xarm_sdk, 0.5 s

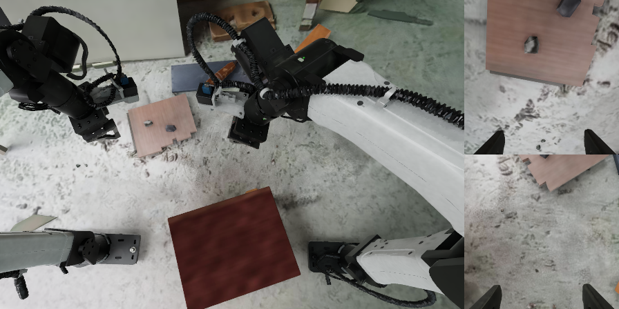R 286 -28 151, 7 40 -92, 98 -19 -1, 69. L 294 282 124, 2 -7 -100, -84 -54 2, 69. Camera 94 -28 597, 27 2 -96, 3 -100 -1
right.set_servo_cartesian([285.7, -27.8, 151.1, -179.4, -23.6, 78.7])
right.set_gripper_position(625)
left.set_servo_cartesian([294.4, 282.1, 124.1, 179.0, -4.1, -57.0])
left.set_gripper_position(626)

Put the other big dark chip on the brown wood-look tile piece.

finish()
